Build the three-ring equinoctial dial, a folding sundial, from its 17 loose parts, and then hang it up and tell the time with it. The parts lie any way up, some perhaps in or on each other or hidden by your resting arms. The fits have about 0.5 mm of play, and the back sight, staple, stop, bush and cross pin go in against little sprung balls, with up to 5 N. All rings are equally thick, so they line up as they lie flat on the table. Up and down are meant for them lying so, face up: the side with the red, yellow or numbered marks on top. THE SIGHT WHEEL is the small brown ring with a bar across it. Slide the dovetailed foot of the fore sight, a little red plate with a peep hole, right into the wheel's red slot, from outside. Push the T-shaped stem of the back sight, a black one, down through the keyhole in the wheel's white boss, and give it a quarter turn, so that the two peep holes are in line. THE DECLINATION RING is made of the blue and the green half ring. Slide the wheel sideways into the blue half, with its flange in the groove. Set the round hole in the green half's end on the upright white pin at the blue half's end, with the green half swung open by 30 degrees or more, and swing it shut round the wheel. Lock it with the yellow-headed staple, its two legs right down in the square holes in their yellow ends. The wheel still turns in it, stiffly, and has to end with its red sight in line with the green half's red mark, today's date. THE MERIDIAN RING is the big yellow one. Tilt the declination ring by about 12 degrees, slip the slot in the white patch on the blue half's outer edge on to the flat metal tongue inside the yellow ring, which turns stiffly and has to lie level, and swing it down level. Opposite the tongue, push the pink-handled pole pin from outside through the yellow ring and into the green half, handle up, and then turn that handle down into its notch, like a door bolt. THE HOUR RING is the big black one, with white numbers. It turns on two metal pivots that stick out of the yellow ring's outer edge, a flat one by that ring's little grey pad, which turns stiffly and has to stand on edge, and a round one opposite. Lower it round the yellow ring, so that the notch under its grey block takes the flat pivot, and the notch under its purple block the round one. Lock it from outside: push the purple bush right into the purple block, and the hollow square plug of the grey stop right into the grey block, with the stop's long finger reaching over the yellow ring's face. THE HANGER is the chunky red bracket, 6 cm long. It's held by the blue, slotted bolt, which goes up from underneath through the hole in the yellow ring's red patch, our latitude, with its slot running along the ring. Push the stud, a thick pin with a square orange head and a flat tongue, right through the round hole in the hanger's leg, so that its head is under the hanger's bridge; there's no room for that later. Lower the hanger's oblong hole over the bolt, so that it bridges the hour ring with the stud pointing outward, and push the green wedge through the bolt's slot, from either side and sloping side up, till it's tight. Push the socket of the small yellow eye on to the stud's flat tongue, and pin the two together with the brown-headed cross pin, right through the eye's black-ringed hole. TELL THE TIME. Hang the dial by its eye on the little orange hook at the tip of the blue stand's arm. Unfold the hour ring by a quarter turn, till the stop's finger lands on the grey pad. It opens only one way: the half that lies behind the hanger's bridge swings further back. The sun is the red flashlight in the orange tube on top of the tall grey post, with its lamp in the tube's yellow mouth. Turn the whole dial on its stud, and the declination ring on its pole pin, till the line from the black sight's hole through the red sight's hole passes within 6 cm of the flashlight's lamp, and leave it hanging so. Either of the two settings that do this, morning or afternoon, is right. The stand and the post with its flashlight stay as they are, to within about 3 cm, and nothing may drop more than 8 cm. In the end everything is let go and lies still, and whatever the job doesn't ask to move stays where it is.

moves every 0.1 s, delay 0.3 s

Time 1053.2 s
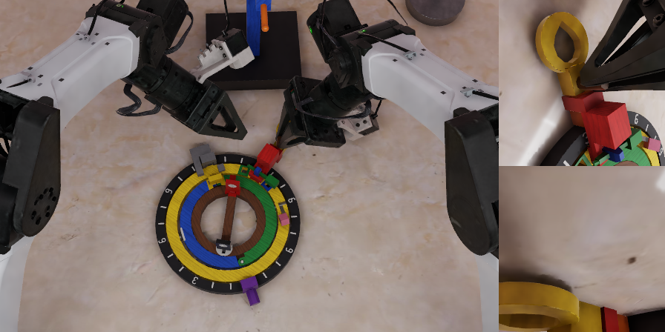C567 R512704344450586489519499402010 L496696343571566476544432441030

R503506497499500499491
R501503499500500500491
R500500500501500500491
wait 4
R501501500501501500514 L499499496497497503540
R501501500501501500509 L499497491494495505540
R501501500501501500506 L495492486490491509532
R501500498 L493486482487489511512
R502499498 L491479480486487512506
R501497498 L490476479486485513500
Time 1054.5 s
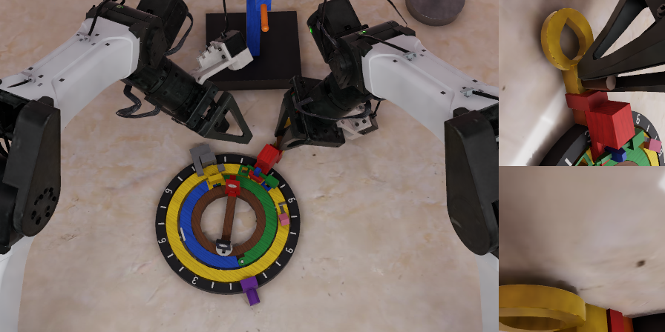C567 R512705344449585490520500402019 L496697343569568475548431445072

R505493497498500499500 L489479477485484514500
R509488497 L489483476484483515500
R513481498 L489486476484483515500
R514473500 L488488475485482516500
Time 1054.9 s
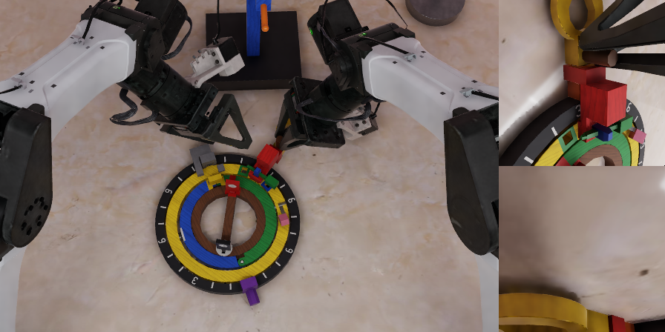C567 R512705344449585491519501402018 L494695339565571474559431458080

R514467504 L487489476485482516500
R513463510504500502500 L487488476486482516500
R508470510504499502500 L487489477487481516500
R504478507504499502500 L486490475487481516500
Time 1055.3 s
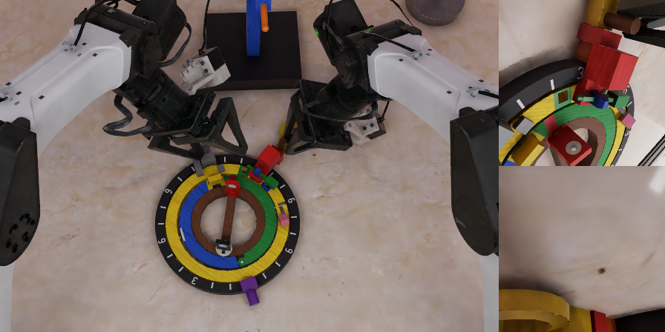C567 R515704342451586487519496402018 L491692333559576474574436479080

R501486506503499501500 L487492475487480516500
R500489505503499501500 L487492476488480516500
R500488506503499501500 L486494476488480517500
R499488506503499502500 L486494476489479517500
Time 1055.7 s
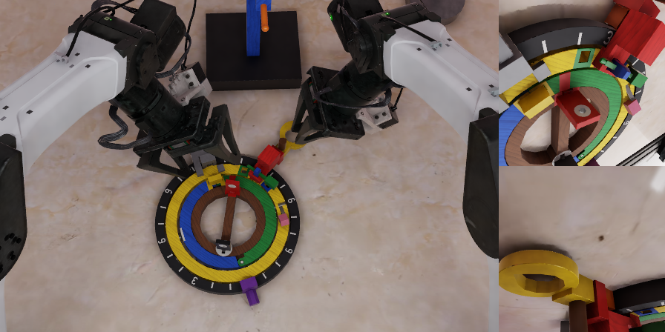C567 R518698344451586488518497402018 L488690327552581473584446500080

R499489506503499502500 L485495476489479517500
R500493504 L485496475490479517500
R501495503 L485497476491478517500
R500497502 L484498475491478517500
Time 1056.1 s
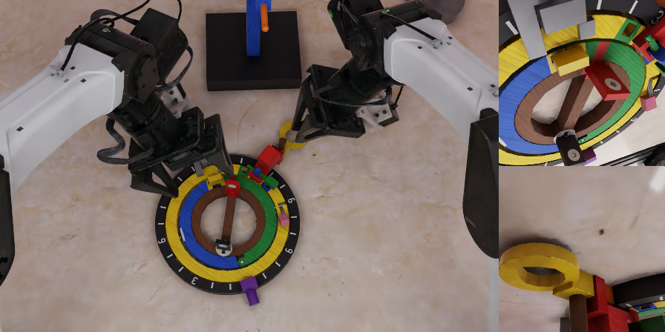C567 R518696344451586488519497402018 L485690321544586473589462524080

R499498501 L484500476492478517500
L485501479493479516500
L488500483495483513500
L490500486497486511500
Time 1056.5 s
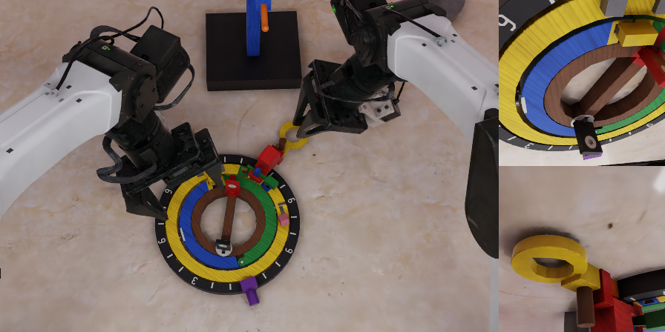C567 R518695345450586489520499402018 L482690314536589473587478544080

L491500488498489510500
L491500489498490509500
L491500489498491508500
L492500491499493506500
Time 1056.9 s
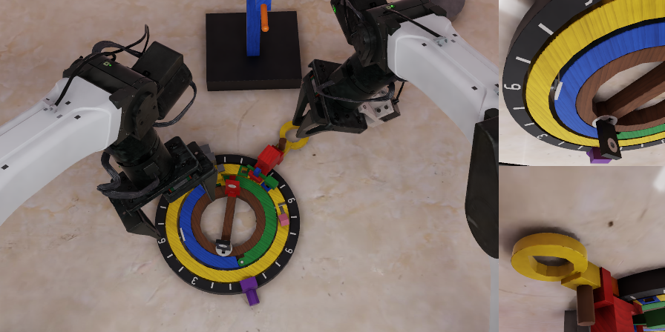C567 R518695345450586489520499402018 L479691310530592473581491558080

L492499490499493506500
L493499490500493506500
L494498491500495505500
L495497493500497504500
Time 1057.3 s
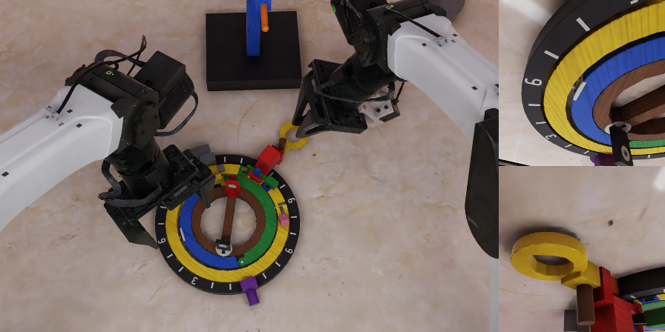C567 R518695345450586489520499402018 L478693308526592472577497564080

L495497496501498503500
L495497496501498503500
L495497496
L495496495
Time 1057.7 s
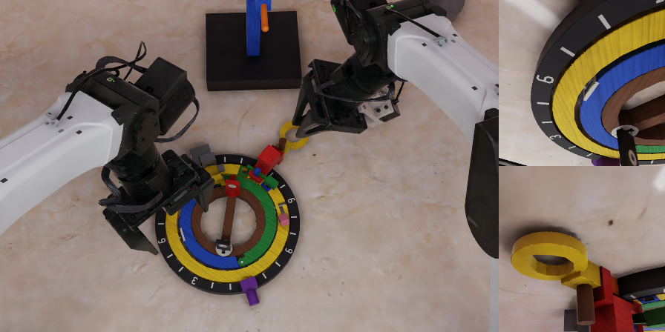C567 R518695345450586489520499402018 L478693306525593473574500567080

L496496496
L497498497
L497500497
L498501497
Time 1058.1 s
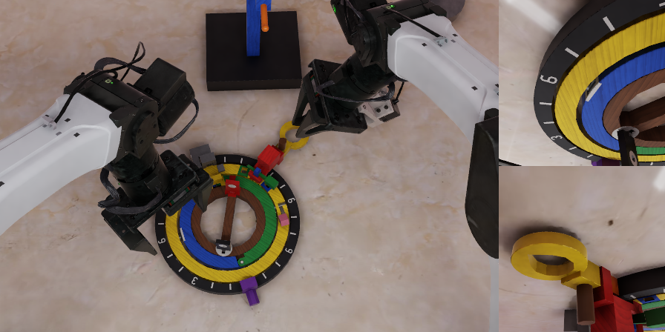C567 R518695345450586489520499402018 L477693306524593474574500568080

L498500497
L499500498
hold
hold
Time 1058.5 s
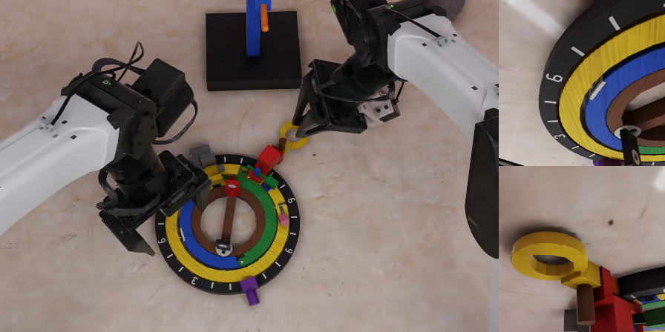C567 R518695345449586489520499402018 L476692306523594475573500568080

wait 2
L503508500
L506516499501501499500
L508524498
L510528498
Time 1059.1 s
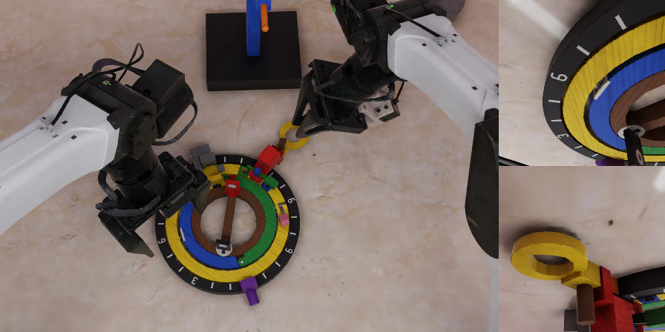C567 R518695345449586489520499402018 L476692305523594474573501568080

L510528501
L510527502
L508520505
L507518505
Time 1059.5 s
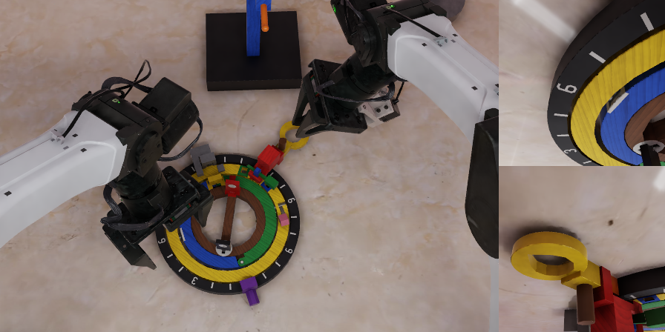C567 R518695345449586489520499402018 L477698302522594473574502567080

L507517504
L506518502
L506518501
L505514503
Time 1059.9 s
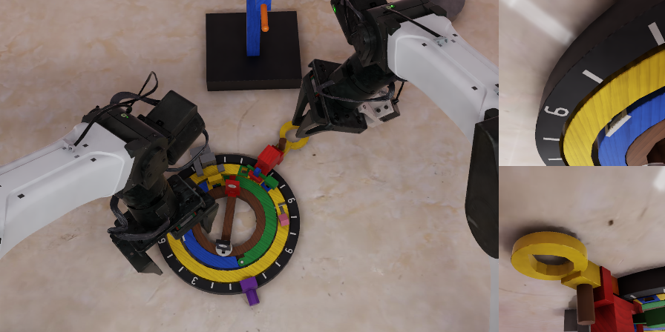C567 R518695345449586489520499402018 L478702301523594475574500567080

L505514503
L504515502
L503514501
L503515500
